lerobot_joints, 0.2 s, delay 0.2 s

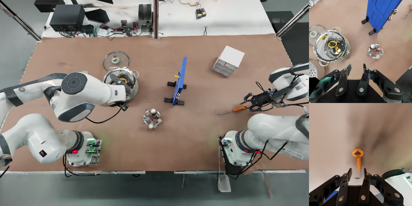R joints -37 2 -1 -159 27 133 17, 238 -630 58, -13 49 -86, -97 -25 1, 41. L joints -46 -42 -19 -160 -10 133 -14, 185 199 290, 18 -16 -97, -66 -75 -1, 43. Camera -51 22 935, 35 1 -94, 0 -100 -1
{"right_j1.pos": -36.8, "right_j2.pos": 1.9, "right_j3.pos": -0.6, "right_j4.pos": -159.5, "right_j5.pos": 26.9, "right_j6.pos": 133.1, "right_j7.pos": 16.7, "right_grip.pos": 48, "left_j1.pos": -45.8, "left_j2.pos": -42.5, "left_j3.pos": -18.9, "left_j4.pos": -160.2, "left_j5.pos": -9.7, "left_j6.pos": 132.6, "left_j7.pos": -14.3, "left_grip.pos": 50}

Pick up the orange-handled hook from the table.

{"right_j1.pos": -35.7, "right_j2.pos": 5.7, "right_j3.pos": 1.0, "right_j4.pos": -161.2, "right_j5.pos": 31.2, "right_j6.pos": 139.0, "right_j7.pos": 12.8, "right_grip.pos": 48, "left_j1.pos": -45.8, "left_j2.pos": -42.5, "left_j3.pos": -18.9, "left_j4.pos": -160.2, "left_j5.pos": -9.7, "left_j6.pos": 132.6, "left_j7.pos": -14.3, "left_grip.pos": 51}
